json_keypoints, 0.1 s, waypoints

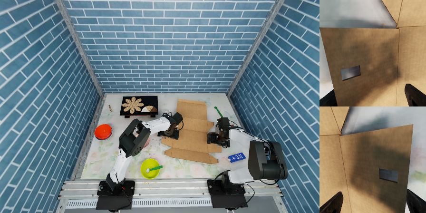R 260 -316 30, 20 -2 -98, -19 -98 -1, 92. L 317 1 26, 19 -5 -98, -20 -98 1, 92. Camera -135 77 889, 64 -2 -77, -1 -100 1
{"right": {"points": [236.6, -313.0, 147.3, 271.2, -261.0, 30.5, 249.7, -371.1, 29.0]}, "left": {"points": [294.3, 6.1, 143.8, 305.9, -54.5, 26.5, 328.7, 55.7, 25.8]}}

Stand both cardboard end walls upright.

{"right": {"points": [228.1, -314.2, 141.8, 259.0, -262.5, 23.8, 236.5, -372.6, 23.2]}, "left": {"points": [288.9, 8.6, 140.5, 296.7, -50.2, 22.1, 320.2, 59.5, 22.3]}}
